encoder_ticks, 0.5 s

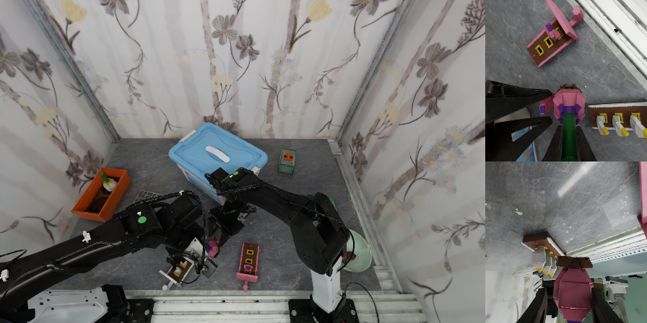R joints 44 112 88 -67 -36 89, 189 18 116, -43 41 -80, -70 -71 2, 43. L joints -55 75 63 -57 9 80, 148 56 160, 8 -37 -93, -68 66 -32, 14. Camera -57 -60 803, 63 -1 -77, 0 -100 1
2551,3324,3048,1281,1633,3059,43,1420,2904,2760,1402,2152,2958,14

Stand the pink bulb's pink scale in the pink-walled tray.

2551,3324,3036,1279,1633,3059,38,1420,2904,2760,1402,2152,2958,0
